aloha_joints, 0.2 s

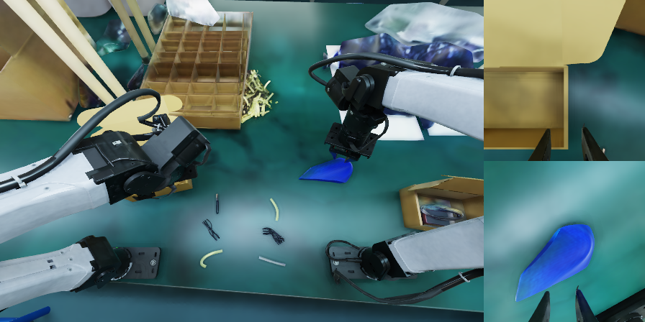R joints 15 98 67 -68 9 47, 257 -265 80, -11 -18 -98, -49 -84 21, 22. L joints -47 78 49 -48 -23 -57, 227 162 106, 45 10 -89, 23 -97 1, 27. Camera 39 -2 570, 39 1 -92, 0 -100 -1
[-0.824, 1.358, 0.862, -0.830, -0.396, -1.002, 0.29, 0.270, 1.712, 1.167, -1.188, 0.155, 0.813, 0.24]

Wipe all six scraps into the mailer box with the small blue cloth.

[-0.802, 1.388, 0.852, -0.790, -0.400, -0.975, 0.28, 0.270, 1.735, 1.141, -1.150, 0.150, 0.828, 0.23]
